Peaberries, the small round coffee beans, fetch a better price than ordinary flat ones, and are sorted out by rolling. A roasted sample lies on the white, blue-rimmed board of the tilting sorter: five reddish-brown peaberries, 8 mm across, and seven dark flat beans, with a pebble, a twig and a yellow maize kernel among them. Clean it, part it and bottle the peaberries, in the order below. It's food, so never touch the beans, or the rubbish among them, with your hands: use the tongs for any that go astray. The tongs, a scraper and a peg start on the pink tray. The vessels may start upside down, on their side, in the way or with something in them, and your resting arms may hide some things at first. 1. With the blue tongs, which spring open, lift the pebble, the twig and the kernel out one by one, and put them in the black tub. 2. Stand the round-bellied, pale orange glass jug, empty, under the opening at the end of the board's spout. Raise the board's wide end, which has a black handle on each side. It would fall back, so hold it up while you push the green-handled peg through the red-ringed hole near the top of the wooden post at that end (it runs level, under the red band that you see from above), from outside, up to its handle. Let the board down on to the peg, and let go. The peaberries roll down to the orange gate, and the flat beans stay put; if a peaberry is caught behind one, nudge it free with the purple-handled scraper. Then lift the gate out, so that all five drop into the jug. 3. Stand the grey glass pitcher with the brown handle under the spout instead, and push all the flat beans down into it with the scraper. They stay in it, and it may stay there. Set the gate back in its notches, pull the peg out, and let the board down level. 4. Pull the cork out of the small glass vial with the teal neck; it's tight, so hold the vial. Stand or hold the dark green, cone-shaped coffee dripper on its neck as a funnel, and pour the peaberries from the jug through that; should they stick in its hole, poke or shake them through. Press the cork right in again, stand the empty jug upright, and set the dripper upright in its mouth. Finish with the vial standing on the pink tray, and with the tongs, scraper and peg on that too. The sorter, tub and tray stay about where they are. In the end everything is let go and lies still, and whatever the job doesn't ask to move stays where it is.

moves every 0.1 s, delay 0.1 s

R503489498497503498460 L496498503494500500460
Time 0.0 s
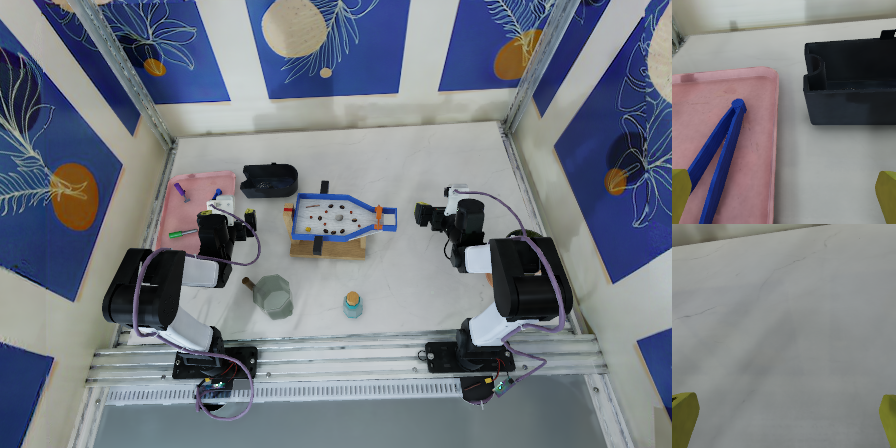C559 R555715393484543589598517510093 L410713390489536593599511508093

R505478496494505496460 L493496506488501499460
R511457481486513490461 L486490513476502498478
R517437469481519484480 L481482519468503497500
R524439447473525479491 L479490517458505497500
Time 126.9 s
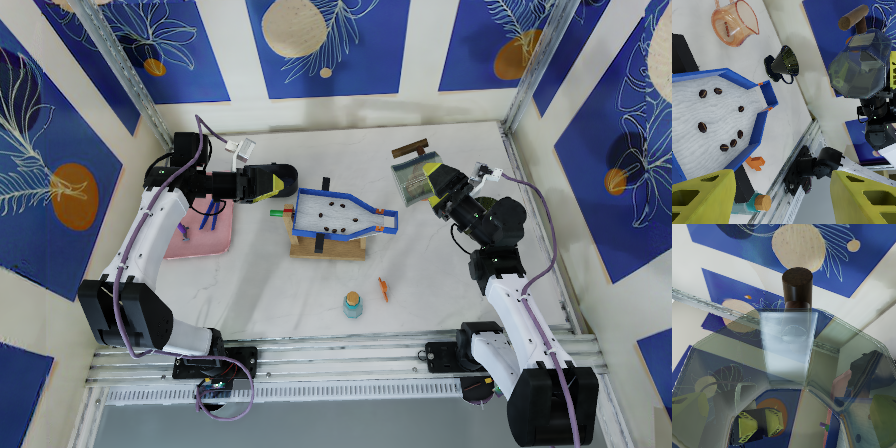C559 R537654373437491577522593529083 L456661368590538521543418461047

R543530523511487456490 L435557501506476524500
R529539519511486455490 L428559504509474527500
R521547517511486455490 L425559508511474528500
R504561510511484457490 L424557510513474529500
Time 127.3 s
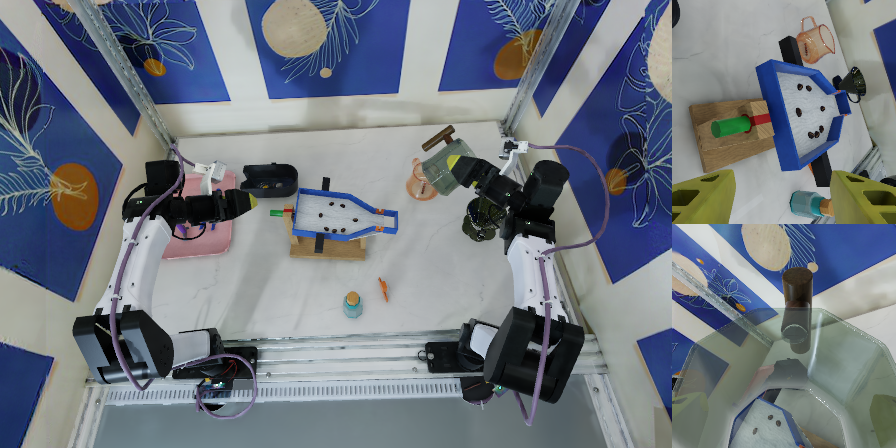C559 R553658383433509574558568545083 L436675367572552546568432471047

R494572506511484458490 L423556511513473530500
R478582498512482461490 L421553511514473531500
R467587494513482463490 L419550512515473531500
R461591487512483469490 L417547512516472531500
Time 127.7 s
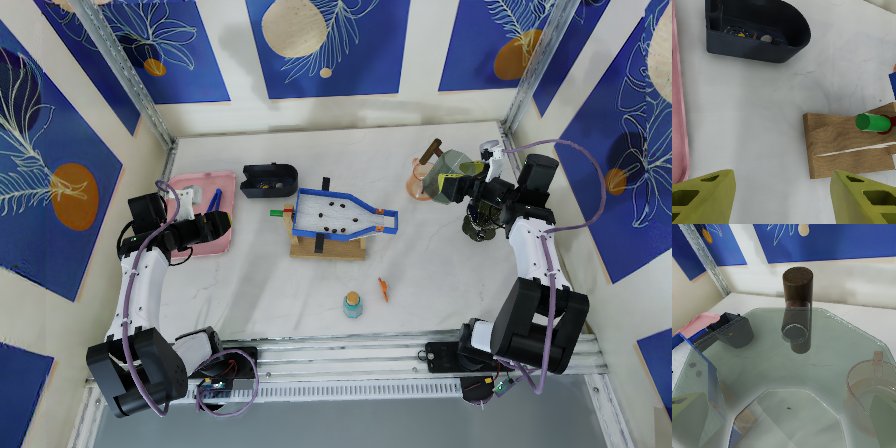C559 R551674385430524567572529564083 L414691367540561569589455487047

R464587487513486474490 L416544512516472532500
R480570493510491482490 L418538513517473532500
R492553500508495488490 L418532513517473532500
R500542505505499493490 L432523512515478527500
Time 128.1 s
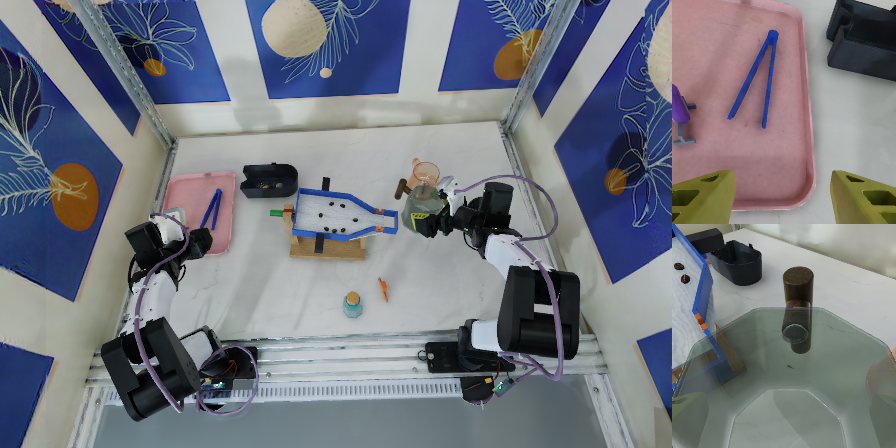C559 R539698380427534559564505576083 L391708368504558581598480509047

R501540503502500496490 L445512510513482523500
R500541500 L463496509512488517500
R500540499497500499490 L476491506509492513500
R500530498496500499490 L486495501505495508500
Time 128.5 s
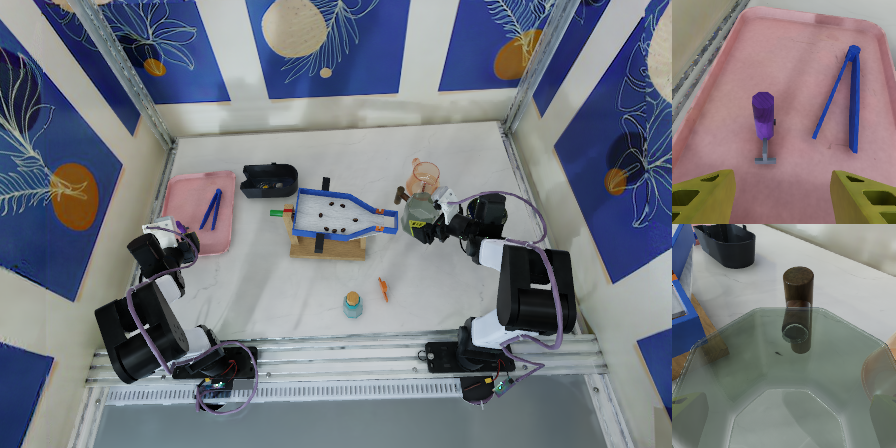C559 R539707381428533561564497577083 L378714371482549586597495523047

R500521498496500500490 L492503497501496505500
R499515497495500500490 L494509495499496503500
R499517495494500500490 L495511494498496502500
R499520494492500501490 L496511495498497501500
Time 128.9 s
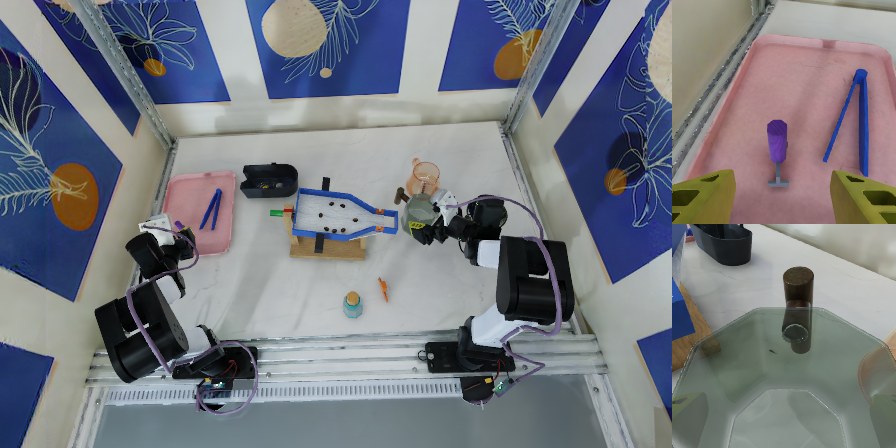C559 R540709382428531563564494576083 L376711372478544587597499525047

R499521493491500501490 L497507497
R499519493492500501490 L498503498
R499513494494500500490
R499508496496500500490
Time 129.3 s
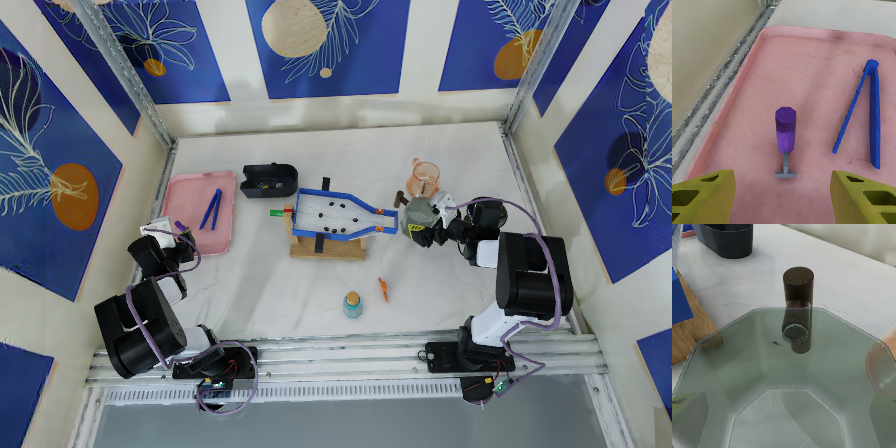C559 R540712382428533561564497577083 L375713371476545586596500527047

R499505497496500500490
R499504498497499500490
R499503498
hold
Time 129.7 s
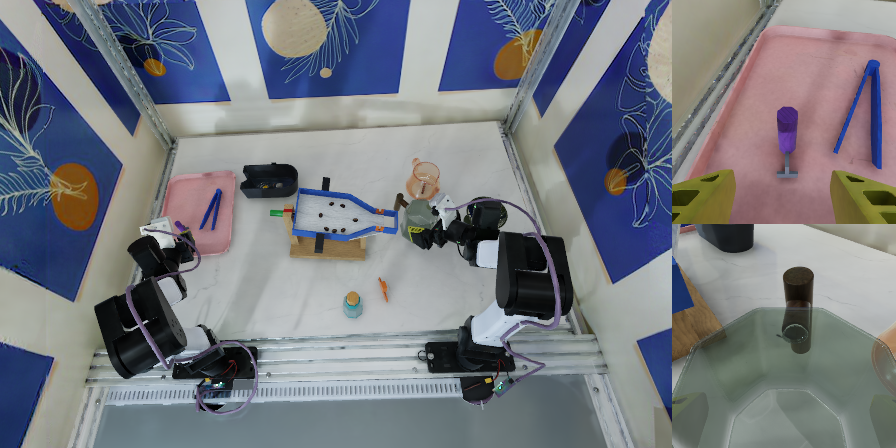C559 R540714381428535560564499577083 L374713371476544586596500527047

hold
R500497502
R500497502
R500497502
